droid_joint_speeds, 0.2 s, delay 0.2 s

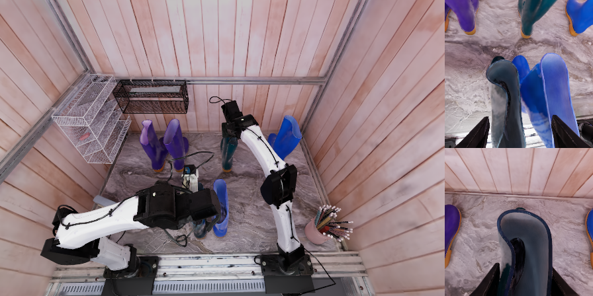R joints 26 126 134 -60 13 17, 522 -101 251, 65 6 -76, 7 -100 -1, 44. L joints -81 87 101 -85 -33 -74, 145 26 313, 59 -17 -79, -6 -98 17, 66. Camera -125 -46 900, 64 -1 -77, -1 -100 0

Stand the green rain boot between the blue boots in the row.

[0.00, 0.02, 0.04, -0.15, -0.01, 0.01, 1.00, -0.09, 0.03, -0.01, -0.03, -0.03, -0.12, 0.29]
